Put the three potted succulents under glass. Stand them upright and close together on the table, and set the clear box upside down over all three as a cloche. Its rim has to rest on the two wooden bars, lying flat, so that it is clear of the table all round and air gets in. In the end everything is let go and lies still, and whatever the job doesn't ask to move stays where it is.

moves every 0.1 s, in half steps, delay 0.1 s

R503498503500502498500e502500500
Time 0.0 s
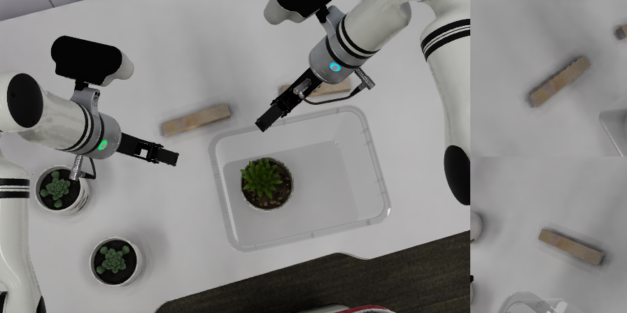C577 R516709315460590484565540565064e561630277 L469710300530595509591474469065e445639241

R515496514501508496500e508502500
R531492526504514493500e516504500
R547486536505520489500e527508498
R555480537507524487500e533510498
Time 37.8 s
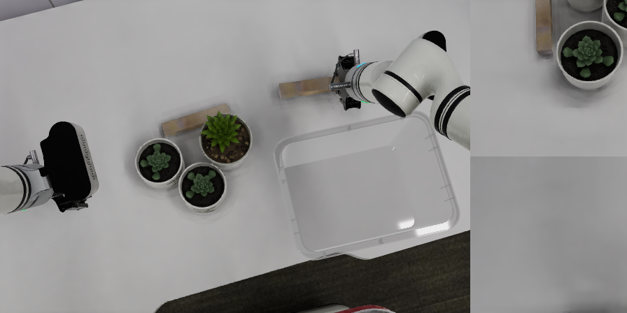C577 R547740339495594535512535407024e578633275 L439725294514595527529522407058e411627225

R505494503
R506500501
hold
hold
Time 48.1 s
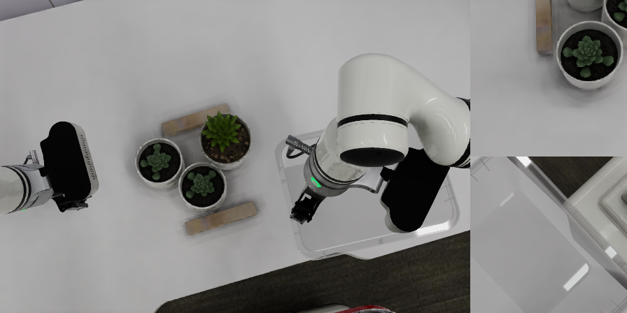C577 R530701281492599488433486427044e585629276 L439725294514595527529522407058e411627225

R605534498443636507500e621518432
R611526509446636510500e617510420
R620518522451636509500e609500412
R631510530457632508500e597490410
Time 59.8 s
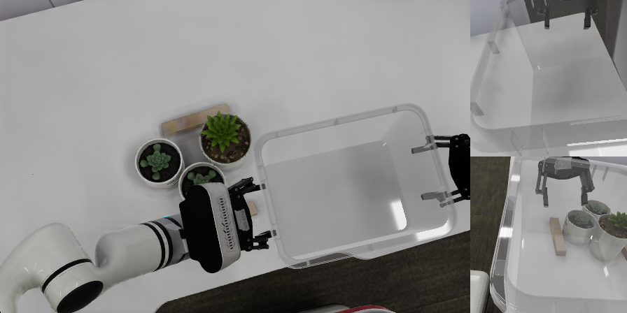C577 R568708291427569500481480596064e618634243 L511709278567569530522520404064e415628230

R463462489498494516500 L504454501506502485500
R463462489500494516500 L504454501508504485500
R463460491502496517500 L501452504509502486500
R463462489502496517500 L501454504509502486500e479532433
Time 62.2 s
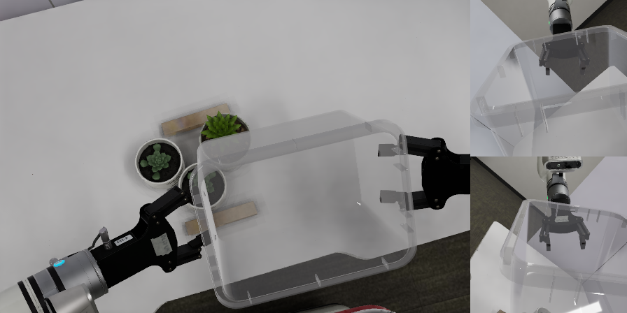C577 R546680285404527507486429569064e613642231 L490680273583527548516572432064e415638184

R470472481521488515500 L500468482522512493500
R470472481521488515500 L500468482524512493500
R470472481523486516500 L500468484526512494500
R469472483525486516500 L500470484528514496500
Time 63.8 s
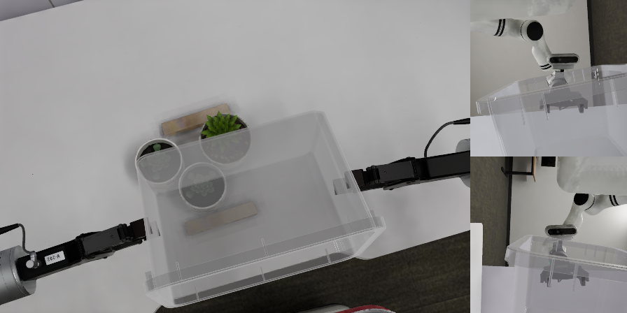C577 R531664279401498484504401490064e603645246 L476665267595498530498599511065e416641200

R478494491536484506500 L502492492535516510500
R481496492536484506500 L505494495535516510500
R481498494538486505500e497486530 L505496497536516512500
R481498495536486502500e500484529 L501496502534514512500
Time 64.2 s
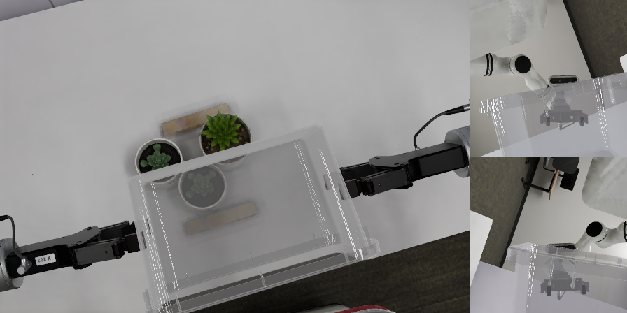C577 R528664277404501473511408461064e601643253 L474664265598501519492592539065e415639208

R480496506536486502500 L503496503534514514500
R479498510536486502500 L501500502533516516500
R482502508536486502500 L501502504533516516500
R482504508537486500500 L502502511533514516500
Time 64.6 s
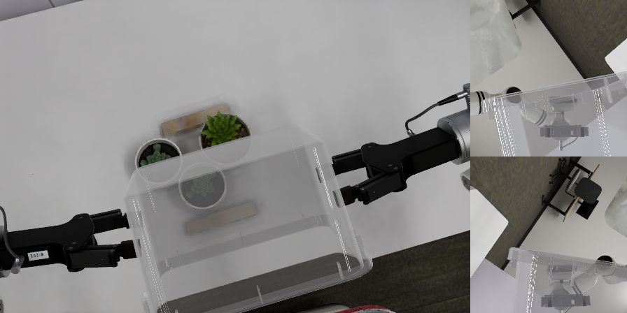C577 R527664279406508465516422440064e600640258 L473664266599508512486578561065e413636214

R481504510537486498500 L501500515533512518500
R479504512539486499500 L498502516535512518500
R478506515539488499500 L498502518535510518500
R477506517537488498500e502484519 L499502520532510520500
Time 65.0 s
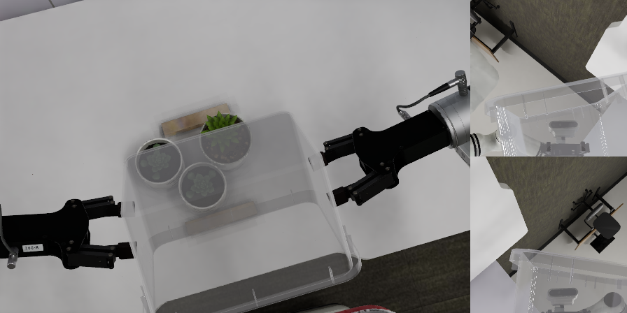C577 R525666281410518461520437425064e600638262 L471666267598519507482563576065e411633217

R479508520540490497500e502484517 L499502522534508520500
R475500527539492499500 L498504524534508520500
R476504525539492499500 L498506524532506520500
R474508525537492498500 L498506526530506519500
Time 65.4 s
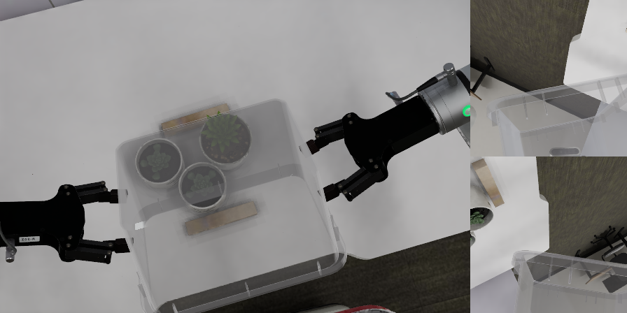C577 R523669285414535462524461411064e601635265 L468670271593535508478539590065e409630216

R474508523536492496500 L500504525528504519500
R474506523534494496500 L501504523528504519500
R474504523533494498500 L501506523527504517500
R475506521529496499500 L503506523525502516500
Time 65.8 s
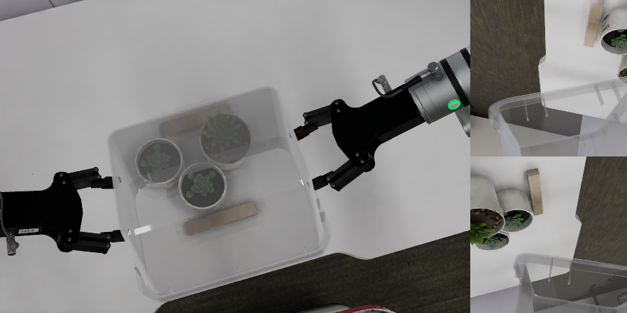C577 R521673289419548468527482405064e601635265 L465674275586548513476518595065e407629213

R475508519527496498500 L505504522523502516500
R475508519527498498500 L505504522521502515500
R475508519527498498500 L505504522521500515500
R474506516525498498500 L506506518519500515500
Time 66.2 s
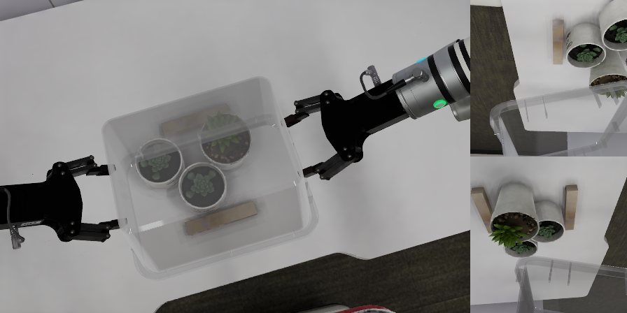C577 R519677294422559477528499404064e601635264 L463677279578558521474500597065e406630210

R474506516523498497500 L506506518519500515500
R474508516523498497500 L508508518517500516500
R474508514521500497500 L510508519517500516500
R474508513517500496500 L510508517511500513500
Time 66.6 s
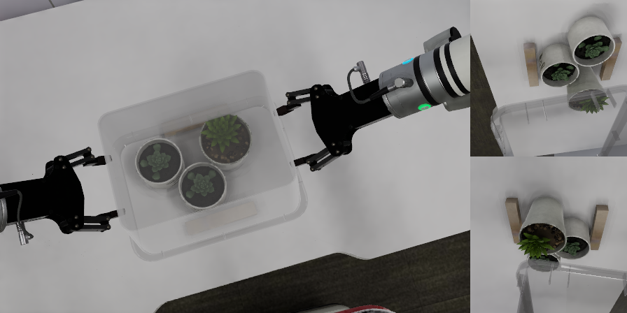C577 R517682299427567487529514405064e601636263 L461681283569567529474486595065e406630207

R475506511513500495500 L511506515508498510500
R475504511511500496500 L513506515506498510500
R475498509508498500500 L513502513506500508500
R476498507506498499500 L515500514503500505500
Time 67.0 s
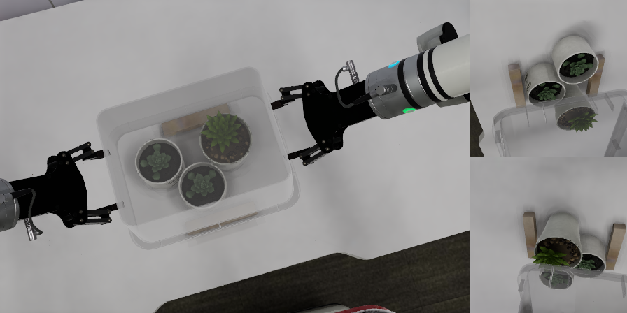C577 R516685301431572493529519406064e601636263 L460685285562572532473481594065e406630206

R478500507505500497500 L517500514501500504500
R476500507503500497500 L515500514501500504500
R476498507503500497500 L516498512501500504500
R476496505502500499500 L518496512500500502500
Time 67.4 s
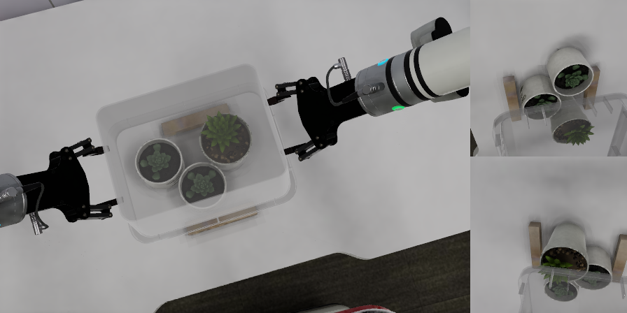C577 R515688304436577496530520407064e599636265 L459688287556576533473480594065e406630208

R477494503502498500500 L518494510502502500500
R477492503502498500500 L518494510501500502500
R477494503502500500500 L519496508500500502500
R477496503502500500500 L520494511502502500500
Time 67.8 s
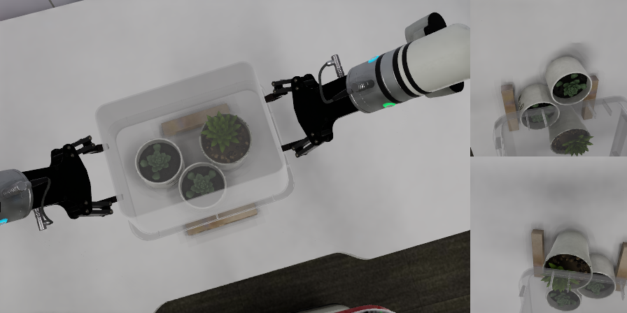C577 R515689305439580497530520407064e597635267 L459689288552579532472480594065e406629210

R475494500502500500500 L518494510502502500500
R475492500 L519494508500500500500
R477492501501498502500 L521492509500500500500
R478492499501498502500 L521492507
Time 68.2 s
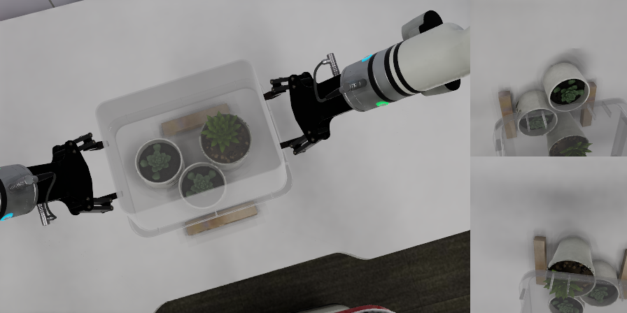C577 R515690306442582499530520407064e596635268 L458690289548582532472480594065e406629212

R478492499501500502500 L521492507502502499500
R478492497500500502500 L521494507
R478492499501498502500 L521492509502502499500
R478492499501498502500 L521492507
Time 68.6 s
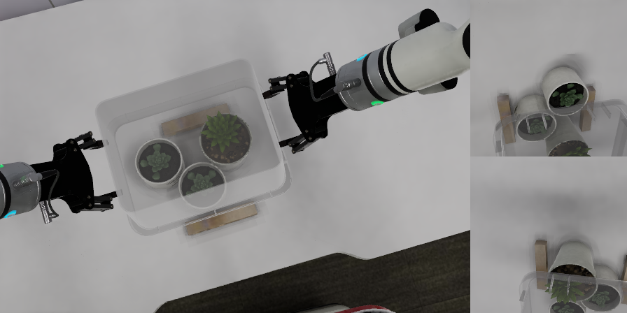C577 R514691307444583500531520407064e595634269 L458691290546583532472480594065e406628213

R478494499 L523492507500502498500
R478492497500500502500 L521492507
R478492497 L523492507500502498500
R476492497501498502500 L521494505500500498500
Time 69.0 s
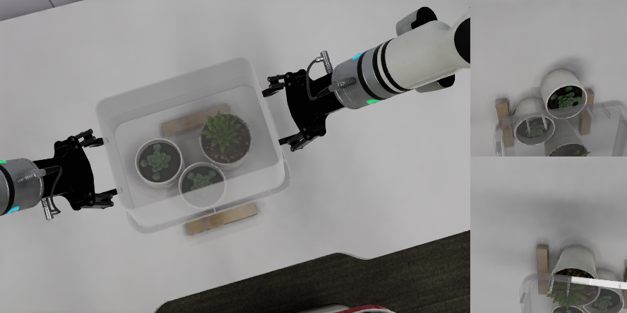C577 R514691308446584501530520407064e594634270 L457691291544584531472480594065e407628214

R478494497 L523494505502500499500
R478492497501498502500 L523494507502502499500
R478492497 L523492507
R478490497 L523490507
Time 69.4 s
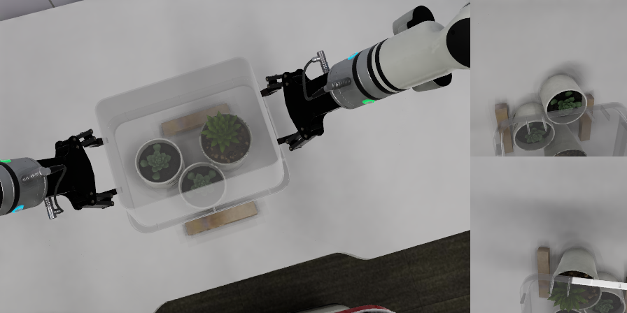C577 R514692308448586502531520407064e593634270 L457692291541585531472479594065e407628216

R479490495 L524492503
R479490493 L524490503
R479490493 L524490503
R479490493 L524490503
R479490493 L524490503
R479490493 L524490503
R479490493 L524490503
R479490493 L524490503
R479490493 L524490503
R479490493 L524490503
R479490493 L524490503
R479490493 L524490503
R479502493499498506500 L524498502498500500500
R479514493497498505500 L525504500497500503500
R479512493497500505500 L526500504
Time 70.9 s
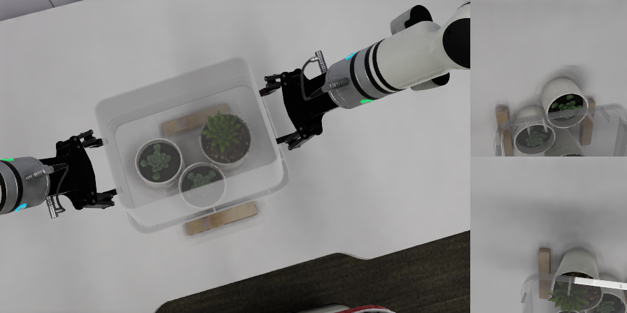C577 R514694308448586501531520407064e592634270 L457694291538588530471481594065e407628217

R479512493497500505500 L524504503500502500500
R479516493497498505500 L524510502498500501500
R479510493499498506500 L526504504
R479508493 L525506506
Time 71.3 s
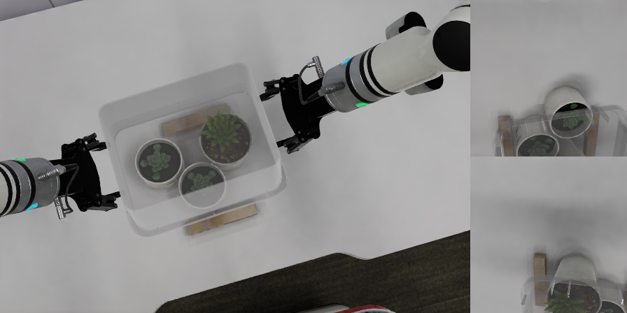C577 R514699308449586500531519407064e591635270 L457696291534590528471481594065e408628219

R479514493500500502500 L524514503502502499500
R481518494 L526518504
R479516495502500500500 L525518506502502499500
R479518495 L523518505
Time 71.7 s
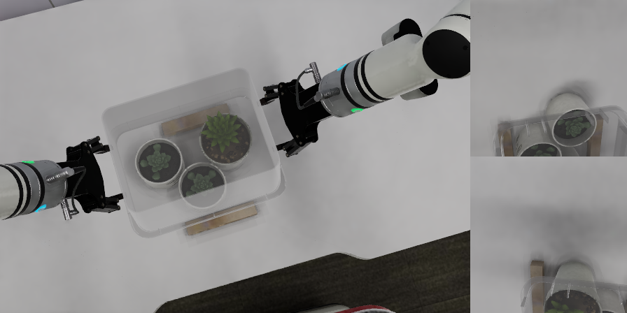C577 R514703308451587501531518407064e590636269 L457701291532590528472481594065e410630219

R479518493 L524520503
R479520493499498506500 L525520506501502494500
R479520493499498506500 L526520504501502494500
R479520493499500506500 L525518506503502495500
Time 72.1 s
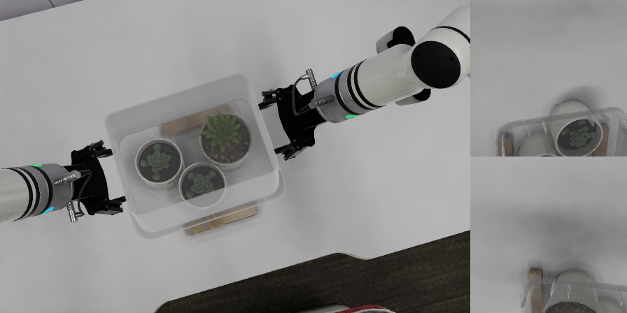C577 R514709308452587501532519407064e589638268 L457707291531591527472481594065e411632219

R479520493499500506500 L526520504503502495500
R479520493499498506500 L526520504502502492500
R481518494499498506500 L526520504502502492500
R479518491499500506500 L526520504501500494500
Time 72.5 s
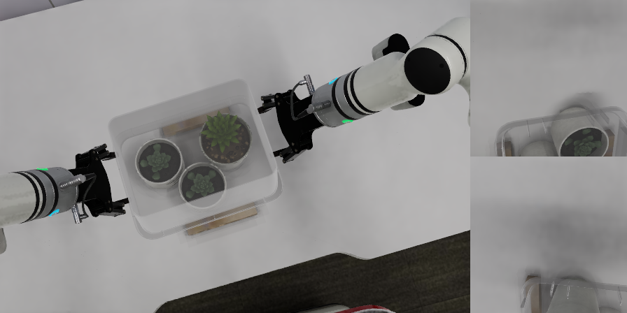C577 R514714309451587501532519407064e588639267 L457711291531591528472481594065e413634218

R479520491499500506500 L524522503
R479518493499498506500 L526518504501502494500
R479516493 L526516504502502492500
R479508493 L523510505503502495500
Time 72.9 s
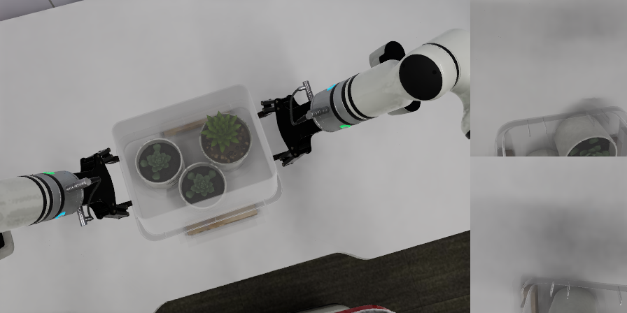C577 R514720309451587501532519407064e586641266 L457717291532591528472481594065e414636218

R477504493 L524506503503502495500
R477502493 L523504505503502495500
R477500493499500506500 L521504505
R483498494499500506500 L516502504
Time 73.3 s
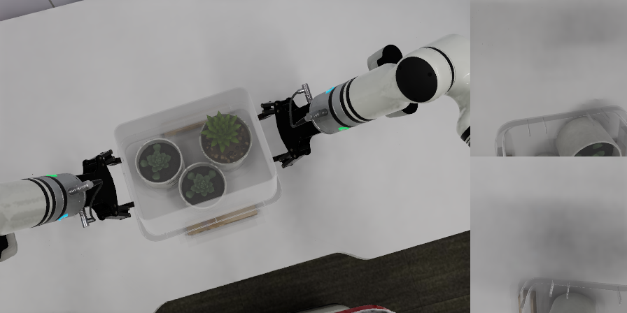C577 R514722309451587501531519407064e585641265 L457719291532591528472481594065e415637217

R489498495499498506500 L512502501
R493500496 L508502500
R499502496 L502502499
R508498500 L493498496
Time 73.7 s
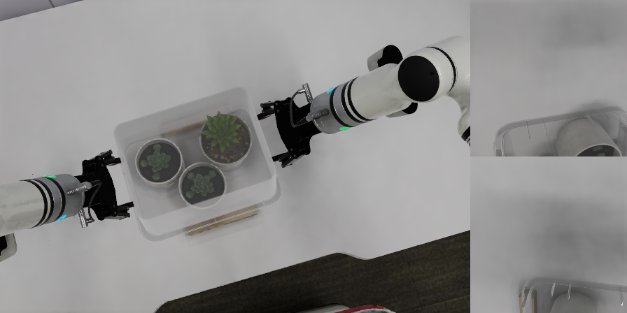C577 R514722309450587501532519407064e586641265 L457720291533590529473480594065e415637217

R518494502 L483494494
R521486505 L477484495
R521480505 L479478493
R511484505 L487484495
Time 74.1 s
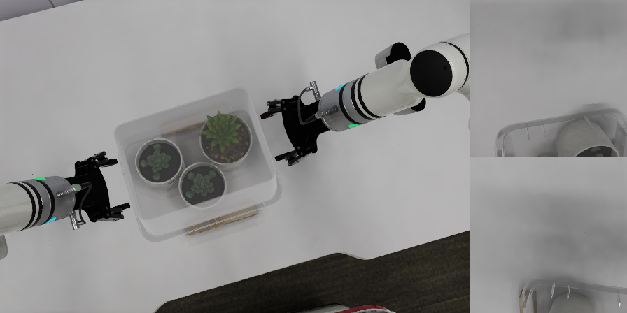C577 R516720309449586500532519407064e588640265 L455717290535589529472480594065e413635215

R511484505 L487484495e484482500
R512478503 L487478495e482480500
R512482503 L487480501
R514482503 L487480501
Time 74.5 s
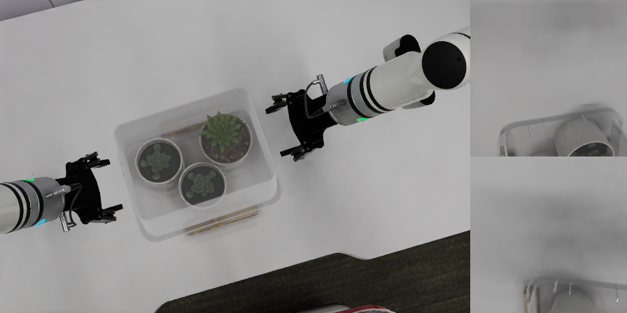C577 R518716310449586500532520407064e590639266 L453714289534589529472480594065e410633214

R514478503 L488476497
R511482505 L488480499
R512482503 L488482497
R512478501 L487476495
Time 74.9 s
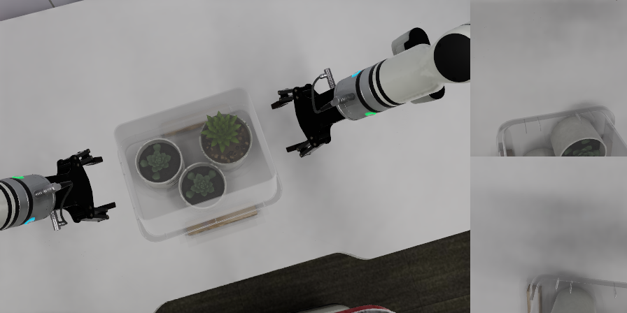C577 R520712311449586500532519407064e592638266 L451710289535589529472480594065e408631214

R510482502 L489482495
R506494501 L493494496
R504498501
hold
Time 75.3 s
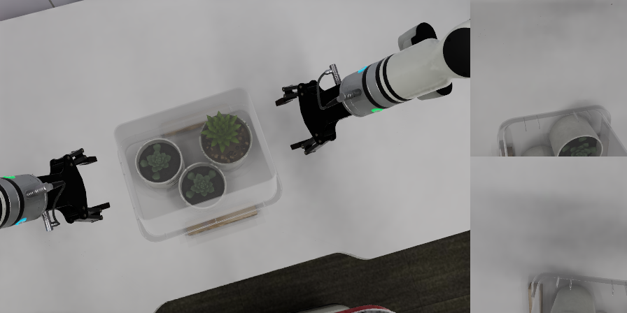C577 R521710311449586500532519407064e593637267 L450708288534589529472480594065e407630214

hold
hold
hold
hold
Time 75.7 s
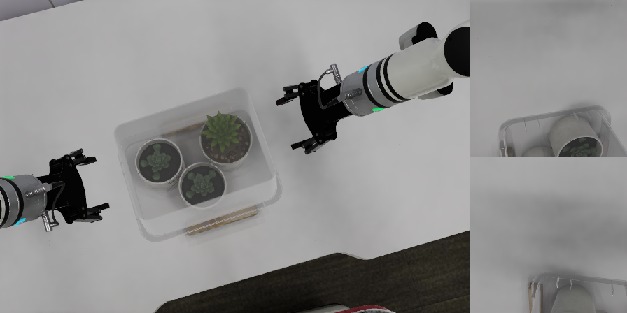C577 R521710311449586500532519407064e593637267 L450708288534589529472480594065e407629213

hold
hold
hold
hold
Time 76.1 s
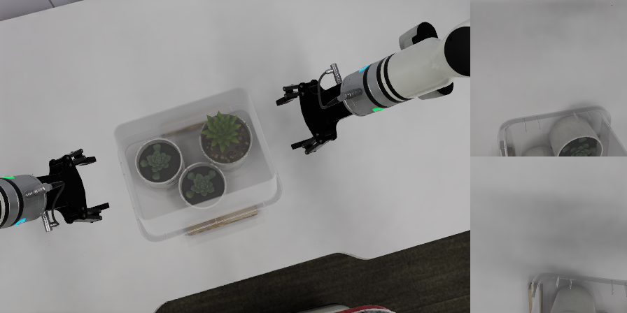C577 R521710311449586500532519407064e593637267 L450708288534589529472480594065e407629213

hold
hold
hold
hold
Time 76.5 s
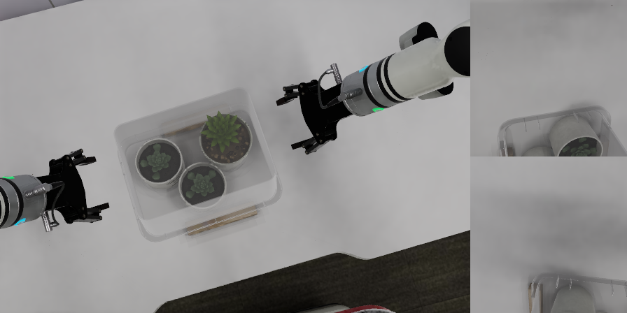C577 R521710311449586500532519407064e593637267 L450708288534589529472480594065e407629213

done
